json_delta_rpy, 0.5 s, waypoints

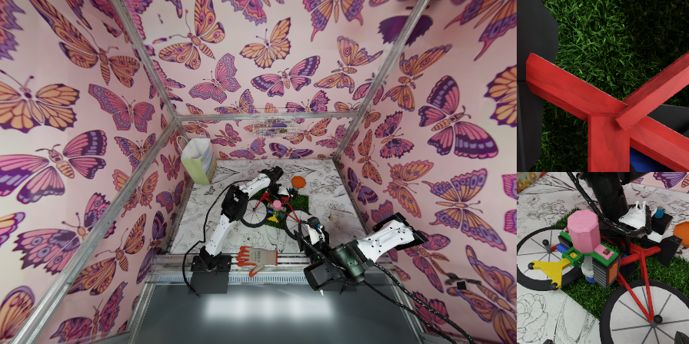R 86 -125 267, 82 34 -46, 40 -92 1, 69. L 348 -76 56, -11 -42 -90, -96 27 -1, 18. Camera -116 49 883, 64 1 -77, 0 -100 -2

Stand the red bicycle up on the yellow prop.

{"right": {"position": {"x": 1.2, "y": 1.0, "z": 4.1}, "rotation": {"roll": 1.3, "pitch": -0.8, "yaw": 0.1}, "grip": 0.75}, "left": {"position": {"x": -3.4, "y": 4.0, "z": 11.4}, "rotation": {"roll": 0.8, "pitch": 0.4, "yaw": 0.1}, "grip": 0.00}}
